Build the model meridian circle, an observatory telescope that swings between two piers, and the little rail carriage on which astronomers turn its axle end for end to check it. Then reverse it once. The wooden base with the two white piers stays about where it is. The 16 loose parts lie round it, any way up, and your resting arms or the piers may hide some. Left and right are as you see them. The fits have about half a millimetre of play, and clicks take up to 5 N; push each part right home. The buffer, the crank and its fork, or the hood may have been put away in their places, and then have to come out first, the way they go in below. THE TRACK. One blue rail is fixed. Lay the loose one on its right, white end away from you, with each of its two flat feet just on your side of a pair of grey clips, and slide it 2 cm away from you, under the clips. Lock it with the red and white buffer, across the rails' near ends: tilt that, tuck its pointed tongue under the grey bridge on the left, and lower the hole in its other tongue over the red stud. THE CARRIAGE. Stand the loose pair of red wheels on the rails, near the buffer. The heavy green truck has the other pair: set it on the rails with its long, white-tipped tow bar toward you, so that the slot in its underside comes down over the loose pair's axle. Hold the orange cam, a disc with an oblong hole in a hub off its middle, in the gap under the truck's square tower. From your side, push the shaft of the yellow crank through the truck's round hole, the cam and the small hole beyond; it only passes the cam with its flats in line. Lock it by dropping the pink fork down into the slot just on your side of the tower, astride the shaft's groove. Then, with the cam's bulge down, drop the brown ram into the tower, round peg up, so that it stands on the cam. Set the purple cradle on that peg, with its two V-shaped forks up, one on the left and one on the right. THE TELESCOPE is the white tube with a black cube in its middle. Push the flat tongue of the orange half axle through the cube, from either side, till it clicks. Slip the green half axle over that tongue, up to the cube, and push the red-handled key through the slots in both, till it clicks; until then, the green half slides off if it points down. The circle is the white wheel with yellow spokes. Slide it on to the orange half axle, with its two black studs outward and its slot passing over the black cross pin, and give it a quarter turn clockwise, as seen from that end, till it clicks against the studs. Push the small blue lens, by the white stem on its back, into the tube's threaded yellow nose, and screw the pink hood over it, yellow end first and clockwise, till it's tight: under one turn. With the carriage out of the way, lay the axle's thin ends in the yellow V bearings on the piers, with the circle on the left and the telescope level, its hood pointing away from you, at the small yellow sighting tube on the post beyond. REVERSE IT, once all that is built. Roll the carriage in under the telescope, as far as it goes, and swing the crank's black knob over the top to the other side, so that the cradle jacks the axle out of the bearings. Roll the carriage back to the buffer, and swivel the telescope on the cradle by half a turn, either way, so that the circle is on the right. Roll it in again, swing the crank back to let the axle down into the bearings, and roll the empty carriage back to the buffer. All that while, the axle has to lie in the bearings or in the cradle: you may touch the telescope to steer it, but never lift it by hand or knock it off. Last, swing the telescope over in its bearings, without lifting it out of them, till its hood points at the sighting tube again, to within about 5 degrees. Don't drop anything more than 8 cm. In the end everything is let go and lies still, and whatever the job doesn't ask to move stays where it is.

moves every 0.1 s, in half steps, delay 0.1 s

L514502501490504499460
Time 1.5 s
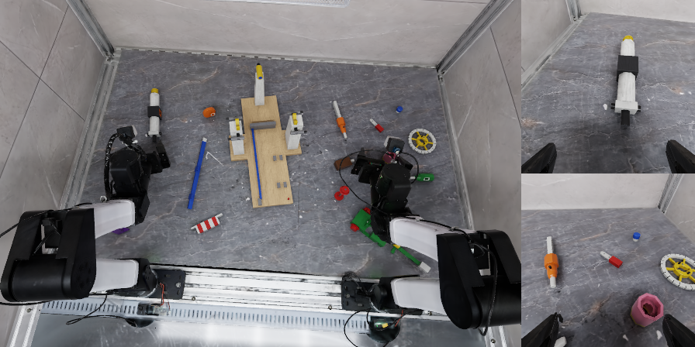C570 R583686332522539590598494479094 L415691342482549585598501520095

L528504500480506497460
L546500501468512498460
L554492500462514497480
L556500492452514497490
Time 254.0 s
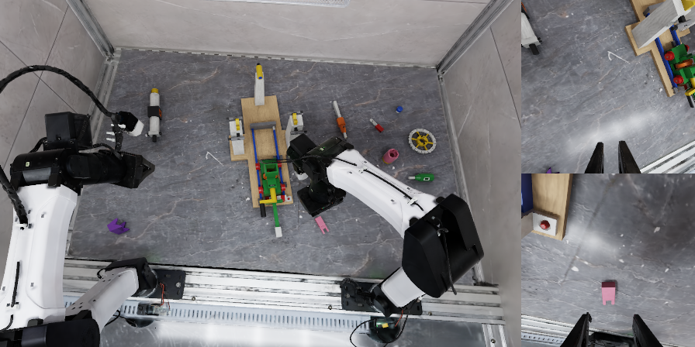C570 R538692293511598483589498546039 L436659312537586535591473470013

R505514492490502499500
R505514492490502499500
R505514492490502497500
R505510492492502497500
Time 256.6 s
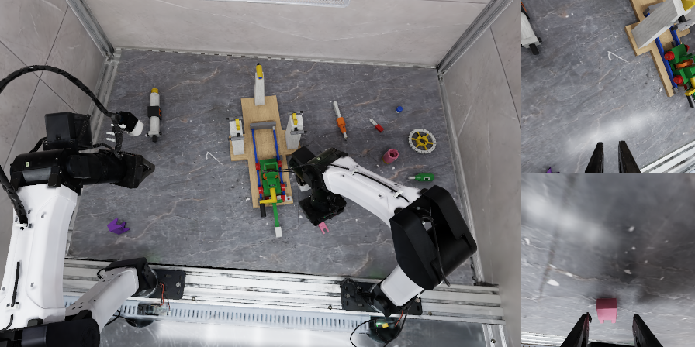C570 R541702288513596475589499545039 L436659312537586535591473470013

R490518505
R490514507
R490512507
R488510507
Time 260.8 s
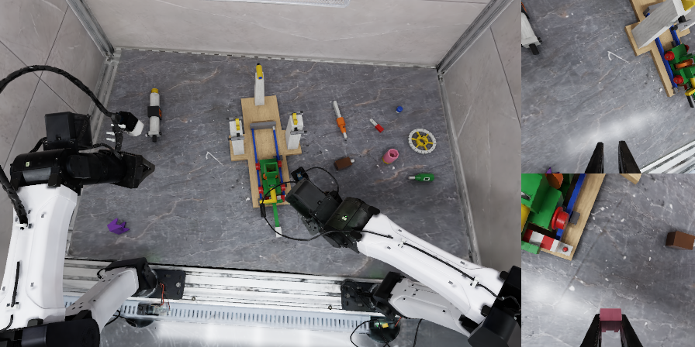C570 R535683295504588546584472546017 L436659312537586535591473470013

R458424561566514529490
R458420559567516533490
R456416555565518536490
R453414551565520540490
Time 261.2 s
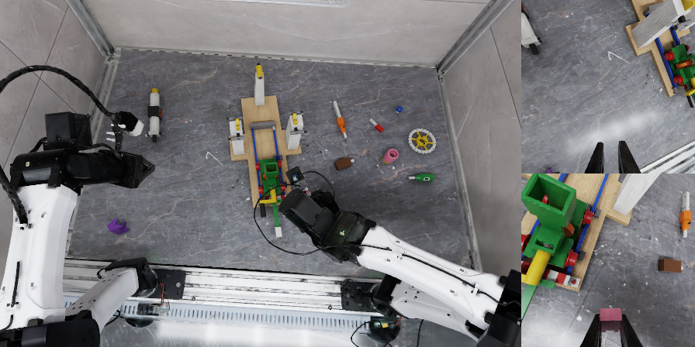C570 R528679299497575566587469539017 L436659312537586535591473470013

R453414547563522544490
R453416543561522546490
R445432544560524548490
R437448545556526550490
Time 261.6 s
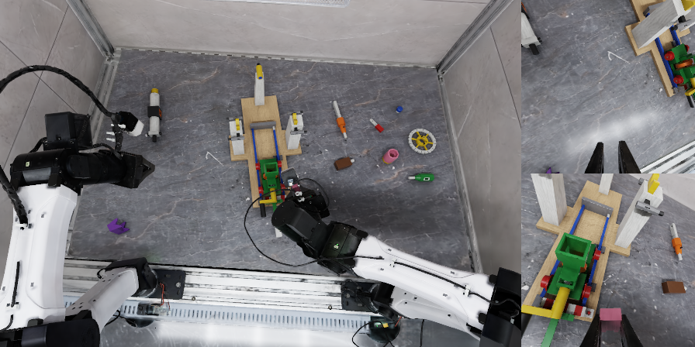C570 R520675303490558581592474530017 L436659312537586535591473470013

R455454539545522543490
R462456535539522543490
R468452530537522544490
R466462524535520542490
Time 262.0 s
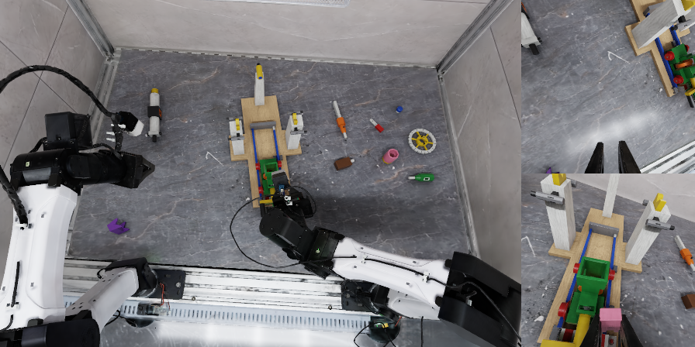C570 R512677306488544589596482522017 L436659312537586535591473470013

R479462519528518534490
R487460519526516530490
R493456519524516530490
R495466514522514527490
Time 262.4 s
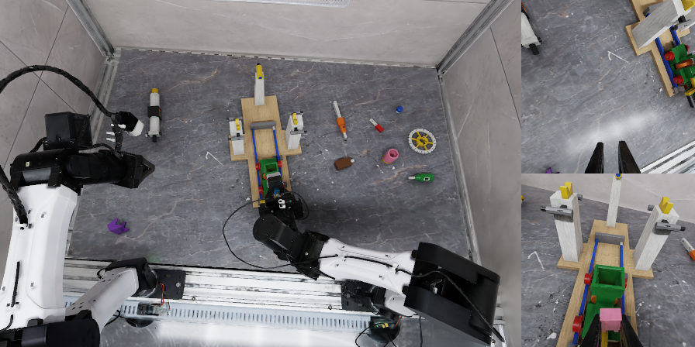C570 R508679307487536592598489518017 L436659312537586535591473470013

R497470510518514523490
R499470512516514521490
R503474512513512519490
R505478512513512517490
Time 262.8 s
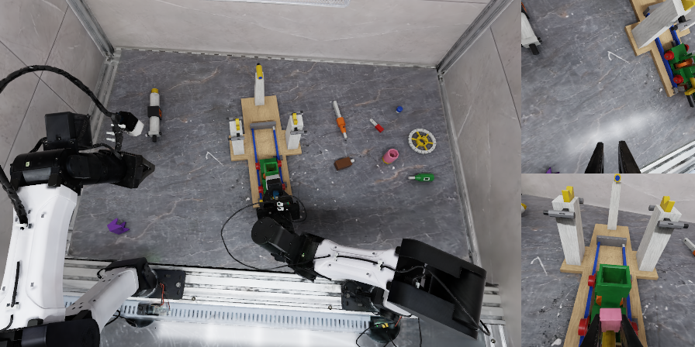C570 R507681307487533594598492517017 L436659312537586535591473470013

R507476512513512515490
R505470512511510515490
R505470510509508513490
R505472508509508511490
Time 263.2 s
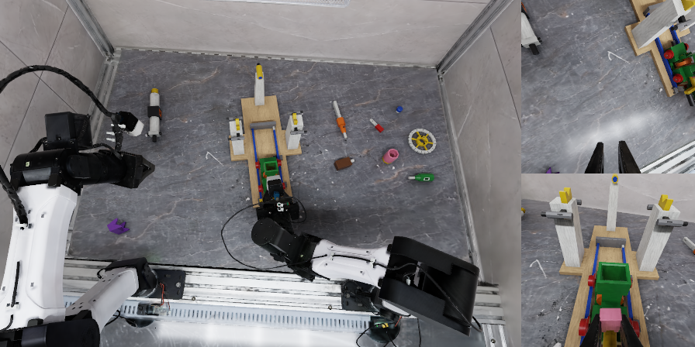C570 R507681307487531594599494515017 L436659312537586535591473470013

R505472508509508511490
R505472508509508511490
R505472508509508511490
R505474508507508510490
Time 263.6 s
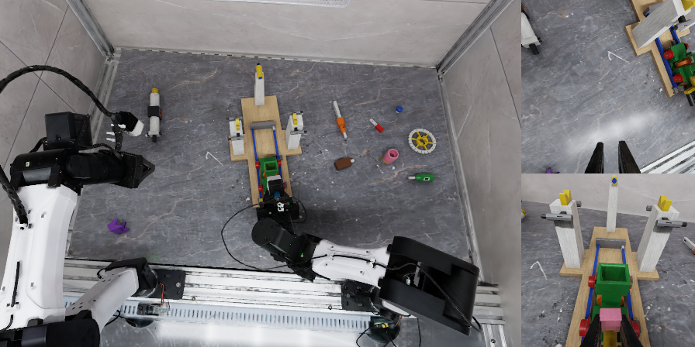C570 R507681307488530595599495515017 L436659312537586535591473470013

R504480506507506508490
R504484504504504504490
R502488504
R500492502
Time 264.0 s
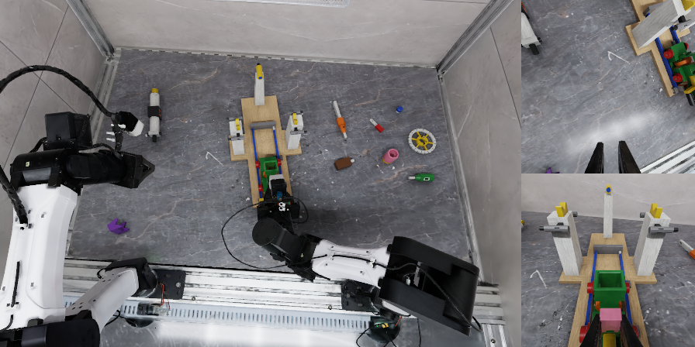C570 R507679308490527596599498511017 L436659312537586535591473470013

R498494500
R498496498
hold
hold
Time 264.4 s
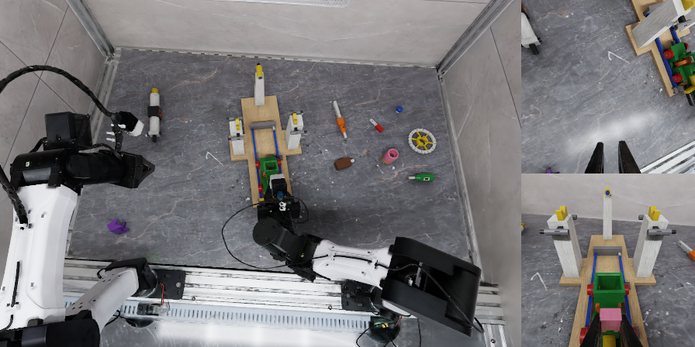C570 R507678308490526596599499511017 L436659312537586535591473470013

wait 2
R498502506
R499502512
R499502512
R497506512
R493512509
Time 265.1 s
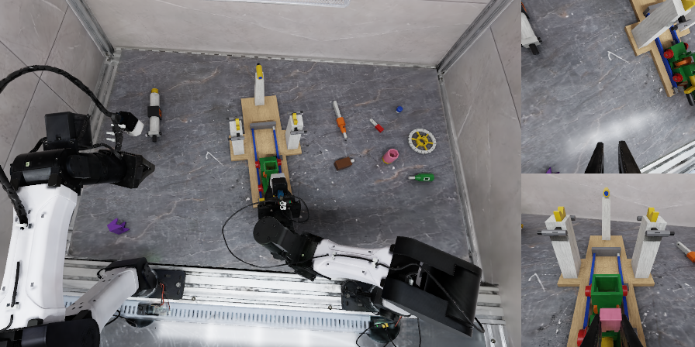C570 R508678309490526596599498510017 L436659312537586535591473470013

R490512507
R490512507
R490514505
R490514505
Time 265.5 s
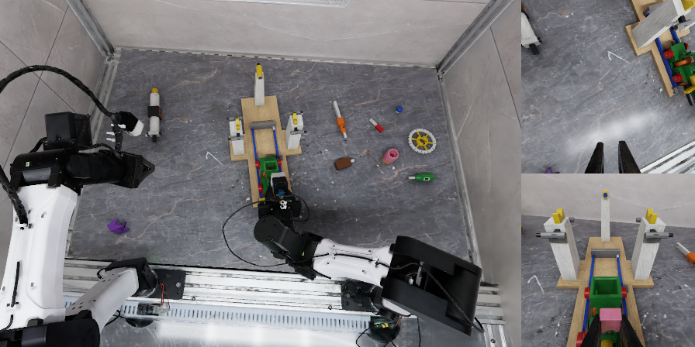C570 R508677309491525596599498510017 L436659312537586535591473470013

R490514505
R492510505
R494504502
R494498502
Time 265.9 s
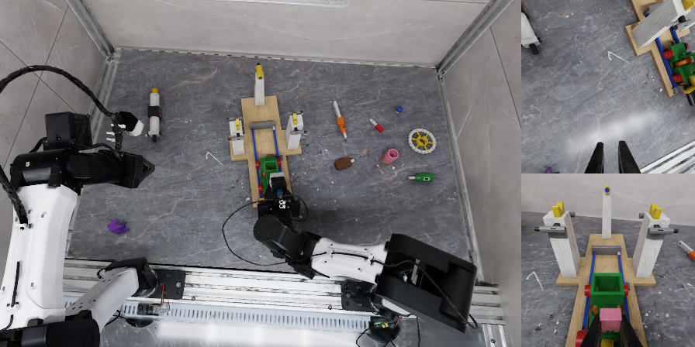C570 R508679310490526596599497511017 L436659312537586535591473470013

R496498500
hold
hold
hold
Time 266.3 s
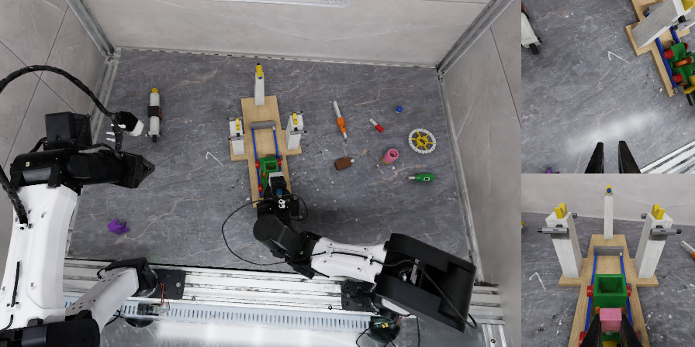C570 R507679310489526596599498512017 L436659312537586535591473470013

hold
R500504500498500500490
R500508500
R500510500
R502514500
R502516500
R502516500
R504514500
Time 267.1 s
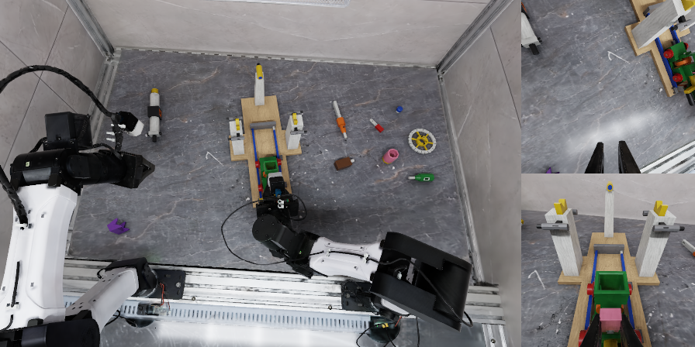C570 R507680310489527596599498512017 L436659312537586535591473470013

R504514498
R504512496
R504512496
R504512496
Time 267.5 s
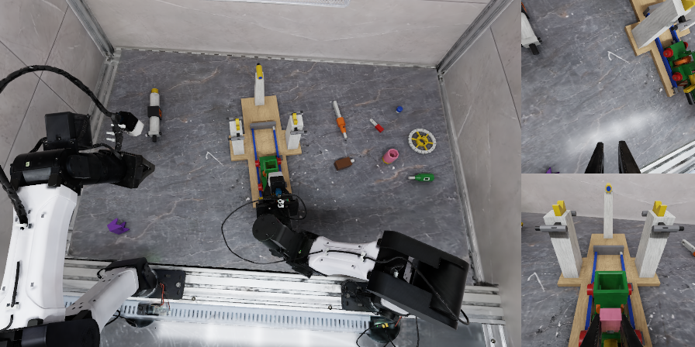C570 R507680310489526596599499511017 L436659312537586535591473470013

R504512496
R504512496
R504512496
R502510496
R502502498
hold
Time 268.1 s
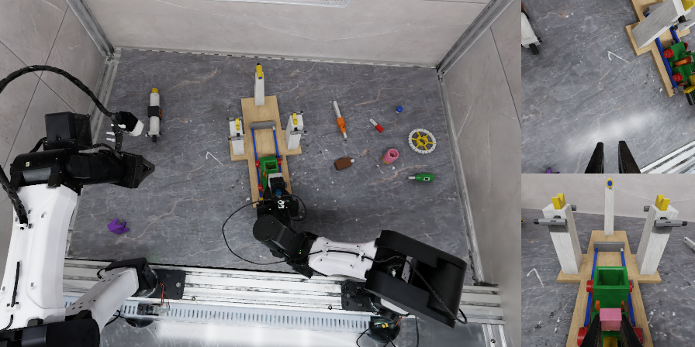C570 R507682310489527596599498512017 L436659312537586535591473470013

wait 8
R504504500
R504508500
R502514500
R502518500
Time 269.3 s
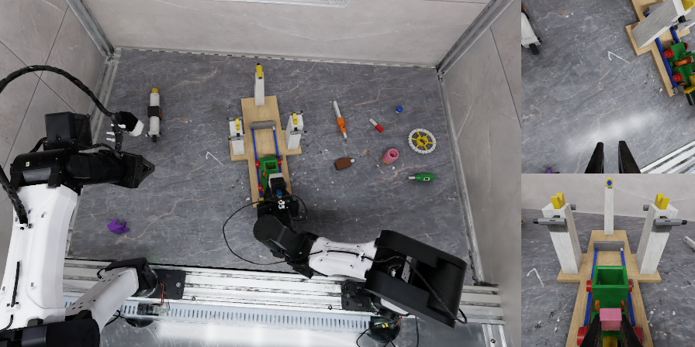C570 R507682310488527596599499512017 L436659312537586535591473470013

R504524500500500496490
R506524498498500494490
R504518498498500494490
R504516498498500494490
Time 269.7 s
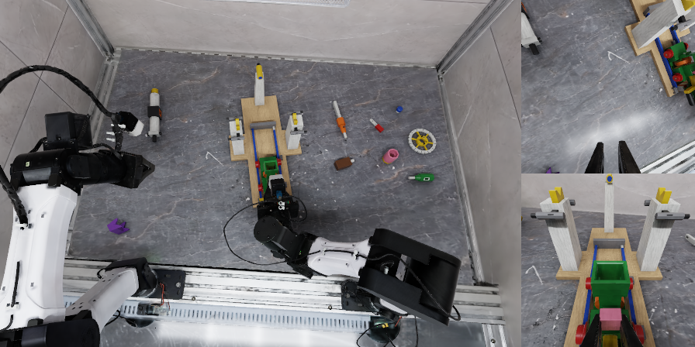C570 R507684310488527595599499513017 L436659312537586535591473470013

R504516498498500494490
R506516498498500494490
R504516498498500494490
R506516498498500494490
R504514498498500494490
R504512498498500494490
R504512498497500492490
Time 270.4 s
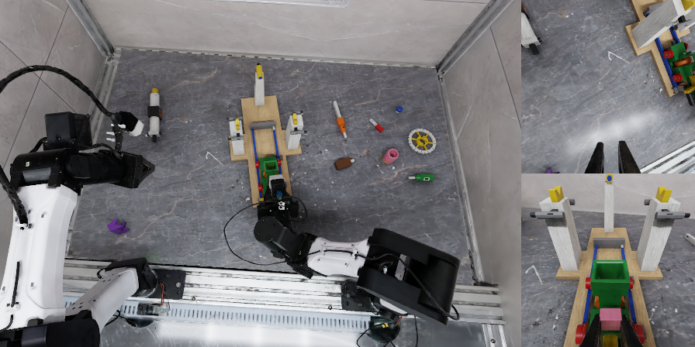C570 R507685310488527596599499513017 L436659312537586535591473470013

R504512498497500492490
R506512500497500492490
R506512500497500492490
R504512498497500492490
R504512498498500494490
R504512498498500494490
R504512498498500494490
R502510498496498494490
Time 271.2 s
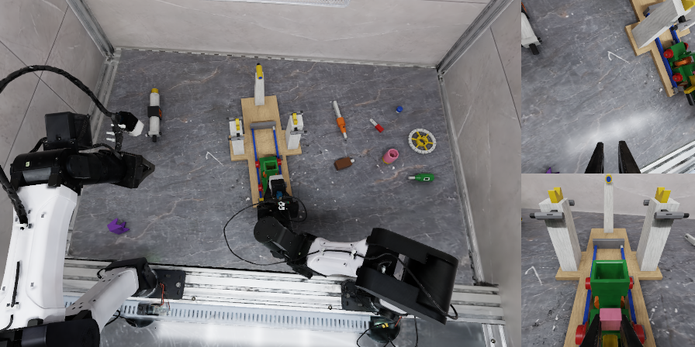C570 R507685310489527596599499512017 L436659312537586535591473470013

R504510498496498494490
R502510498498498494490
R502510498498498494490
R502510498498498494490
R502510498498498494490
R502510498498498494490
R502510498498498494490
R502510498498498494490
R502510498498498494490
R500504498498500498490
R500498500500500500490
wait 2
R500498500500500500518
R500500500500500500518
R498498500500500502514
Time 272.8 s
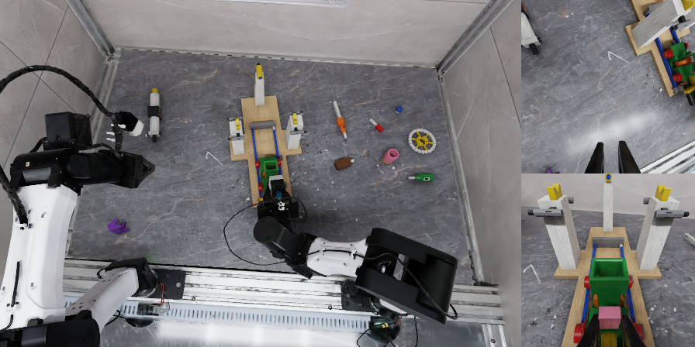C570 R508686309490528595599497512026 L436659312537586535591473470013

R492482505503500510500
R490482505503500510500
R490482505503498510500
R492482505505498510500
R492482505505498510500
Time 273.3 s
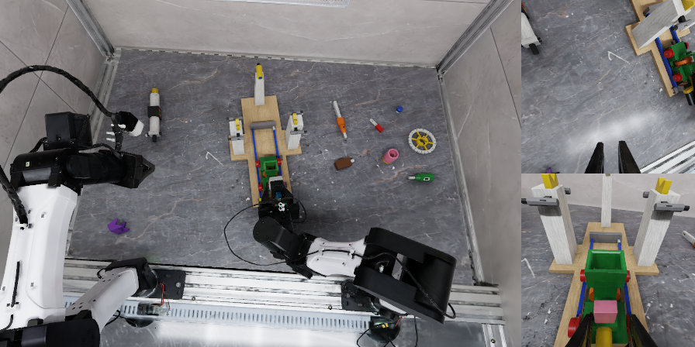C570 R508687309490529595599495512034 L436659312537586535591473470013

R492484503503500508500
R494486502502500506500
R496486502502500506500
R496486502502500506500
R496486502502500506500
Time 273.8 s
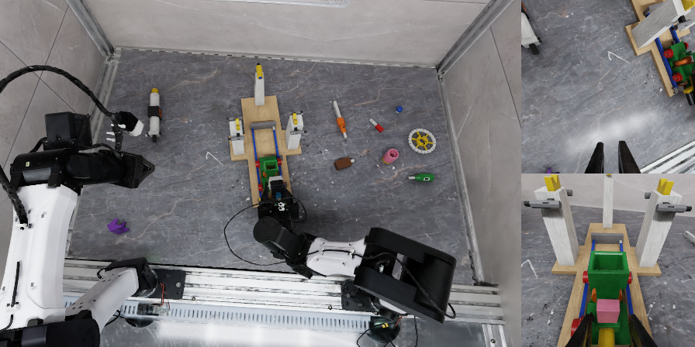C570 R508687309489529595599496512034 L436659312537586535591473470013

R498486502502502506500
R498488502502502506500
R498488502
R498492502
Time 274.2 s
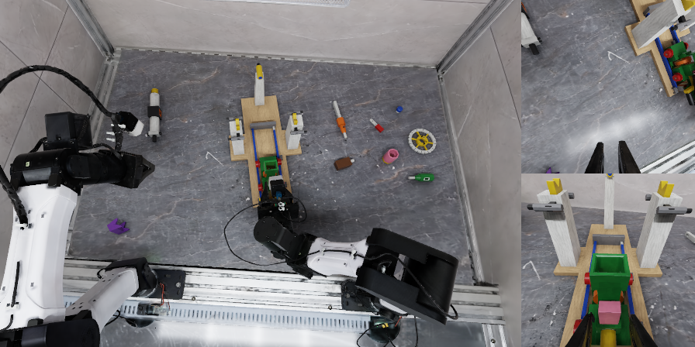C570 R507686309488529595599497513034 L436659312537586535591473470013

R500494502
R500494502
R498496502
R498496502
R500496502
R500496502
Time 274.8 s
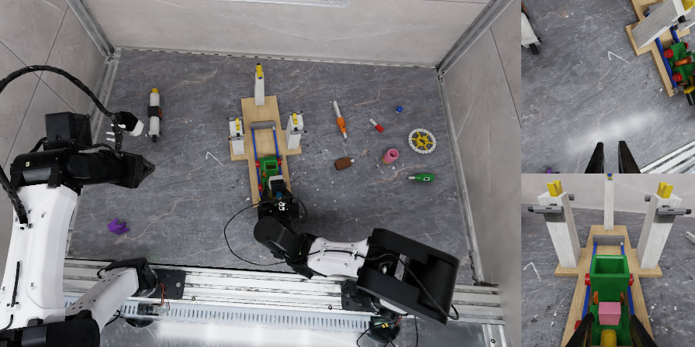C570 R507686309488528595599498513034 L436659312537586535591473470013

R500496502
R500496502
hold
hold
hold
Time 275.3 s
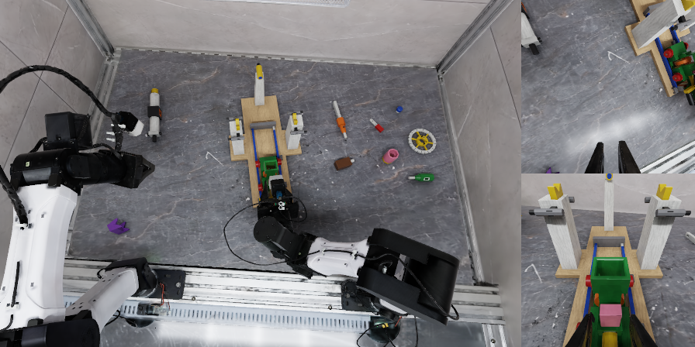C570 R507685310488528595599499512034 L436659312537586535591473470013

hold
R501496484
R502494466498498498500
R511480461494500498514
R523474458488500497514
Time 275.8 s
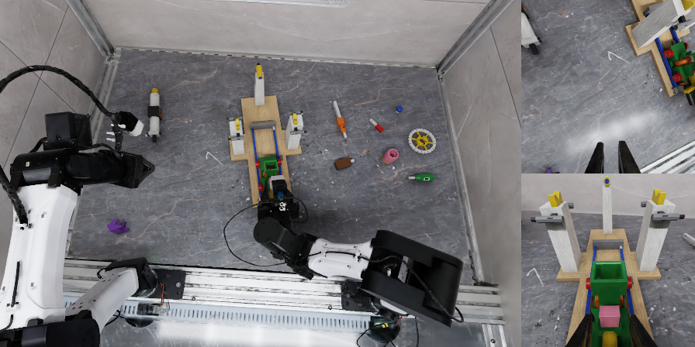C570 R507682308488527596599502512037 L436659312537586535591473470013

R561464486475508494507
R589458508467514492500
R597470515461516491500
R595492509455514489500
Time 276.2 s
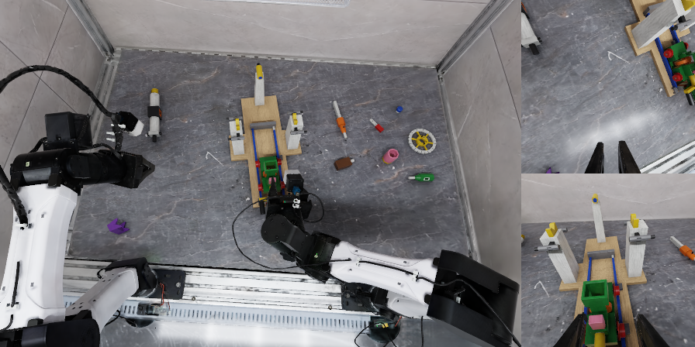C570 R515669308492530595599510505047 L436659312537586535591473470013

R576522493455506485500
R564548498449506488500
R557556506445510494500
R551558514444516500500
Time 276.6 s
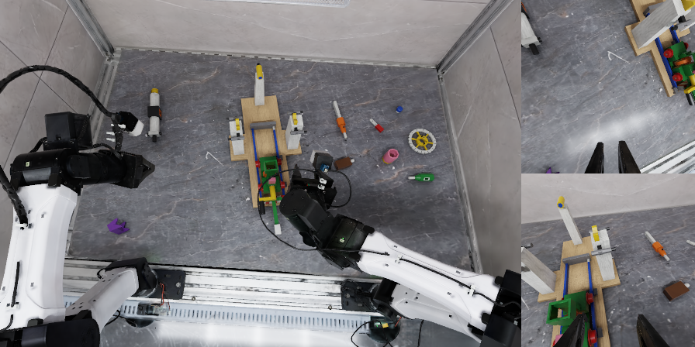C570 R528664312501544590599512493047 L436659312537586535591473470013

R545560513444518506500
R542568505444520508500
R544568499445522510500
R544562495445522512500
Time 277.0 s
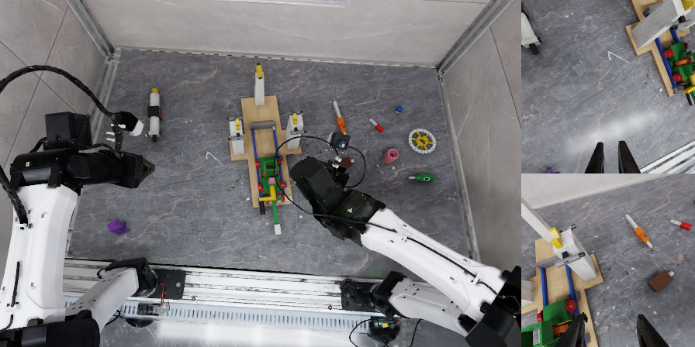C570 R536667319510561578596515476047 L436659312537586535591473470013

R543556491447524514500
R543552485447526516500
R543552479447526516500
R544550475449528518500
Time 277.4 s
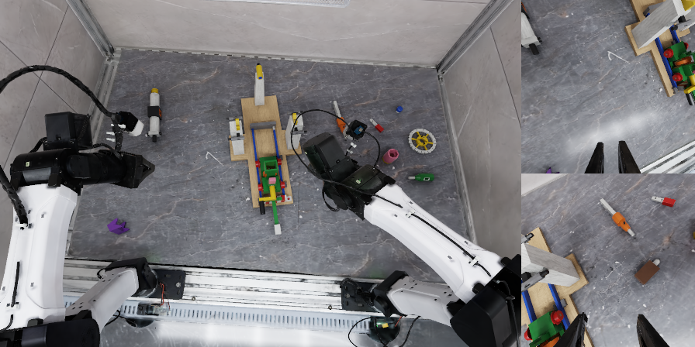C570 R545670323515575564589518457047 L436659312537586535591473470013

R544548471449528518500
R542544465449530520500
R538540465449530522500
R534540466451530521500
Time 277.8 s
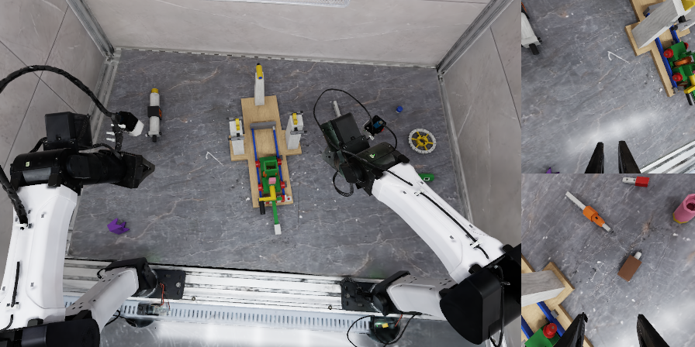C570 R553672324517586549577519439047 L436659312537586535591473470013

R530542466451532521500
R524556476451532521500
R519568489452534523500
R516578499452534523500
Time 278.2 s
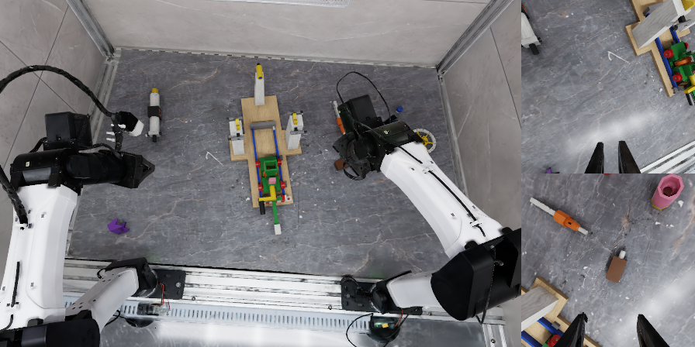C570 R560674326515593533561517423047 L436659312537586535591473470013

R512578499456530523500
R503564492463522521500
R501554484467518518500
R499546482469516516500
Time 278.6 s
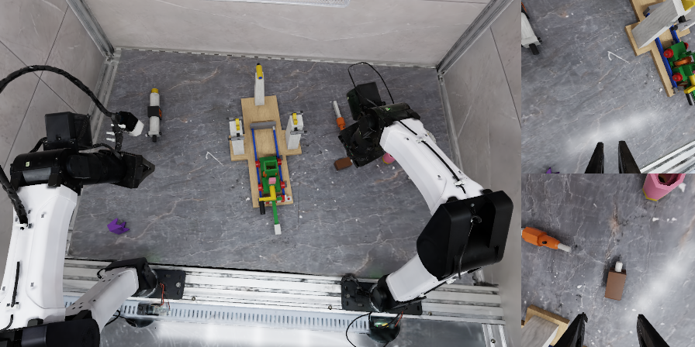C570 R564683331510598519546512412047 L436659312537586535591473470013

R501546484471514514500
R501546480471512514500
R498542472473508512500
R496538472475508510500
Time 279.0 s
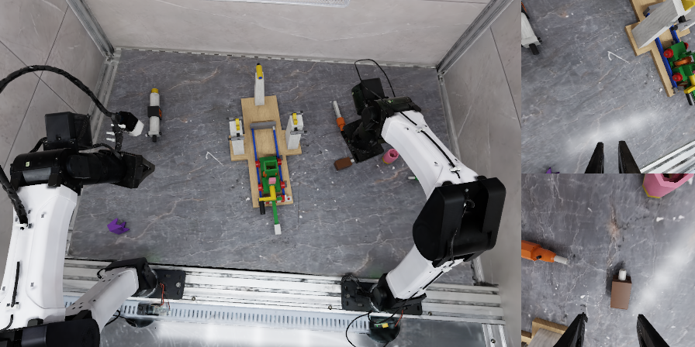C570 R566686334507599514538511408047 L436659312537586535591473470013

R496536472475506510500
R496538474475506510500
R498540474473508510500
R496536470475506510500
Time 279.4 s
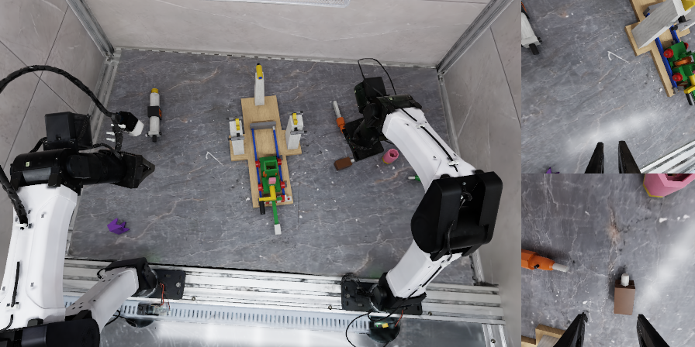C570 R567689335505599512533510406047 L436659312537586535591473470013

R494530466476502508500
R491526463476500508500
R489524463478498506500
R491524463478498506500
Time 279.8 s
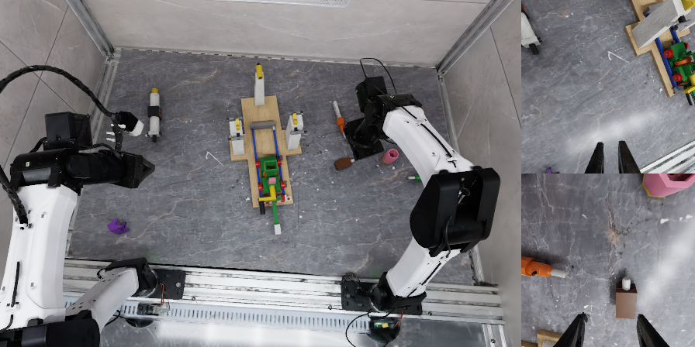C570 R567690336503599511531509405047 L436659312537586535591473470013

R491524465478498506500
R492522467480498503500
R494514474486498503500
R497506484492498503500
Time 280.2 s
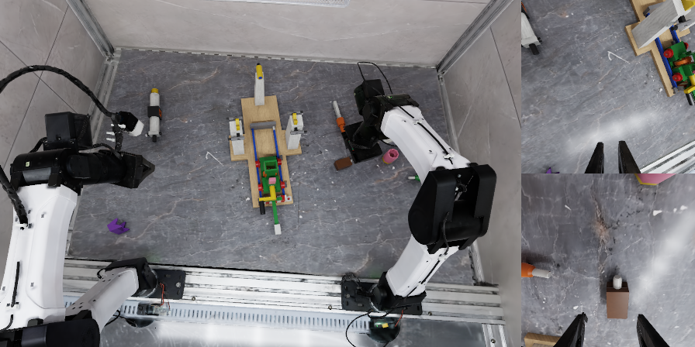C570 R566692333501600504531503405047 L436659312537586535591473470013

R497500492
hold
hold
hold
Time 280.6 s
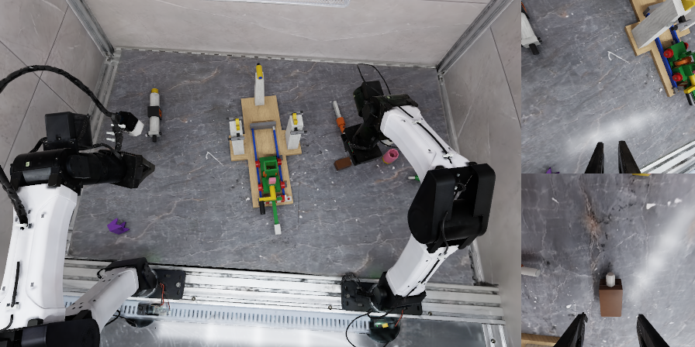C570 R566693331500600501531501405047 L436659312537586535591473470013

hold
R502518502
R502532502502498496500
R502534502
R502542500
R502540502
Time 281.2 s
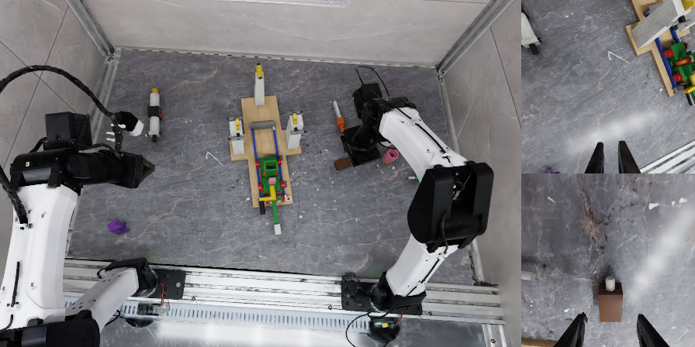C570 R566695331500600501532501405047 L436659312537586535591473470013

R502540502
R502536502502498494500
R502528504502498494500
R504526504502498494500
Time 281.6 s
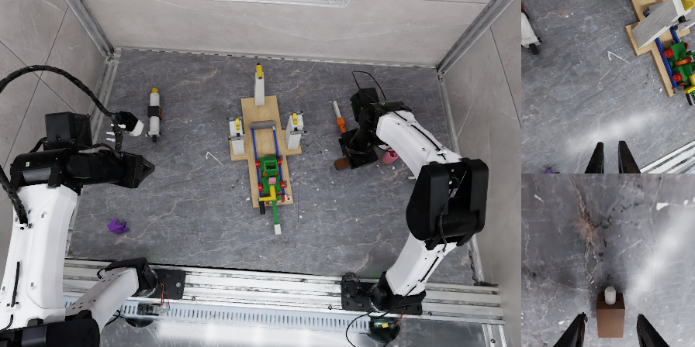C570 R566699331500600501532501405047 L436659312537586535591473470013

R506526502
R506528500
R506526498
R506524498
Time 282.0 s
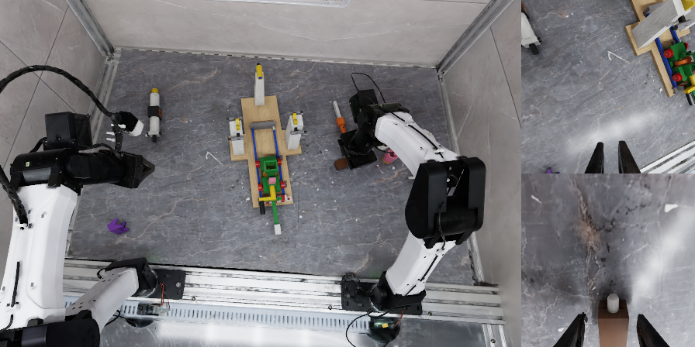C570 R566701332501600502532501405047 L436659312537586535591473470013

R506520498
R506518498
R506516498
R504516498
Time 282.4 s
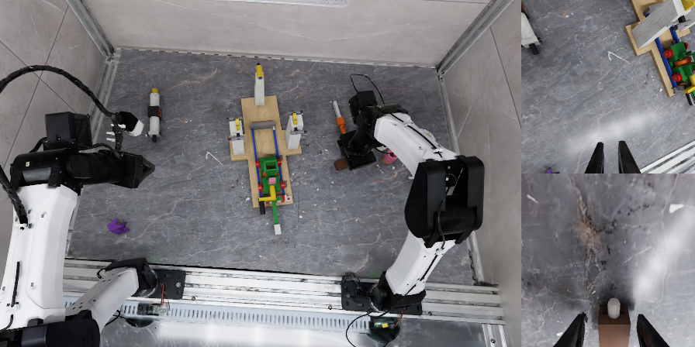C570 R566702332501600502532502405047 L436659312537586535591473470013

R504514496500498494465
R506514496500498494465
R506512496500500496481
R506510496498500496487
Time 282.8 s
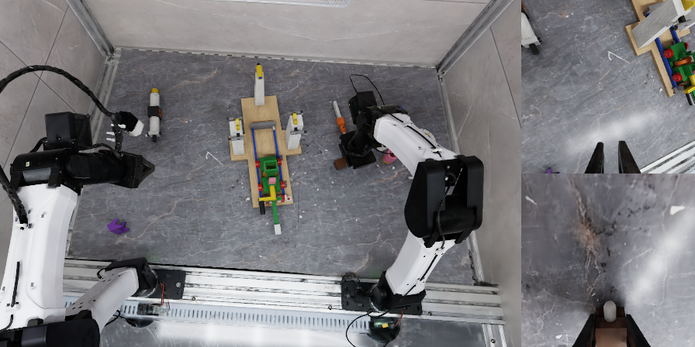C570 R566703332501600502532502405025 L436659312537586535591473470013

R506510494498500496487
R504510494498500496487
R504510496
R506510494
R506510494
R504510494
R504510494
R506510494
R506510494
R506510494
R504510494
R504510494
R504510494
R504510494
R506510494
R502488498500500498490
R498466500500498500490
R492450507508492497490
R487436513514484495490
R473420522524474492490
R464404531532466492490
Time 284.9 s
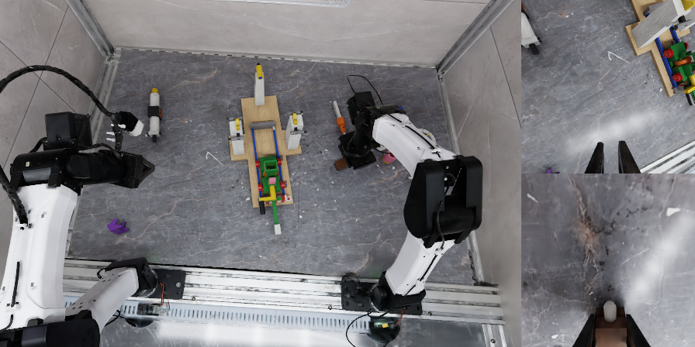C570 R566702331504600502536500407025 L436659312537586535591473470013

R458392535539462491490
R459390539541460491490
R460392537543460489490
R460396533543460489490
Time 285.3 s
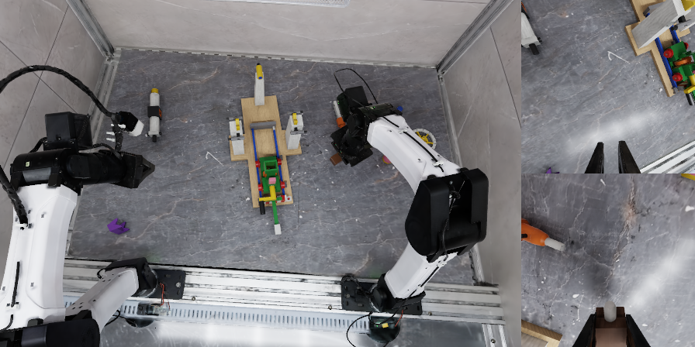C570 R560692334508598516554509416025 L436659312537586535591473470013

R460396527543462487490
R458392527545462487490
R458386527545462487490
R458384525547462487490
